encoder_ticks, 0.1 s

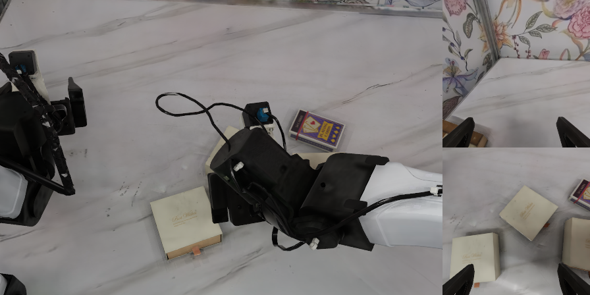R joints 64 85 53 -25 24 41, 218 -8 119, 58 27 -77, 31 -95 -10, 94. L joints -3 90 15 64 -19 2, 369 343 121, 94 29 -19, 28 -96 -9, 94. Camera -111 9 707, 55 4 -83, 8 -100 1
2778,3017,2656,1768,2321,2515,94,2018,3076,2218,2771,1831,2066,94

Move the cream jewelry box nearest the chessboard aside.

2810,3072,2722,1735,2292,2541,94,2018,3076,2218,2771,1831,2066,94
